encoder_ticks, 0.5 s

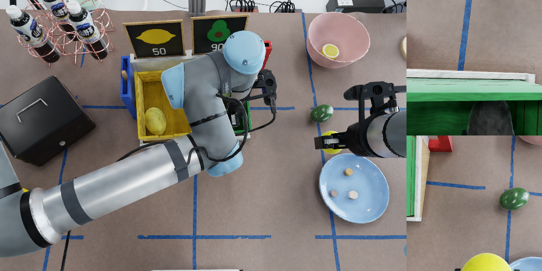R joints 39 -84 127 -87 103 57, 418 -333 190, 24 2 -97, 8 -100 0, 62. L joints -33 -162 -54 -97 -109 16, 540 -94 85, 5 0 -100, -99 -12 -5, 50. Camera 229 -12 786, 33 -2 -95, -1 -100 2
2495,1091,3492,1058,3223,2695,62,1678,203,1432,947,810,2232,50

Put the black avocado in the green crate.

2495,1091,3492,1058,3223,2695,23,1681,197,1467,917,812,2231,60
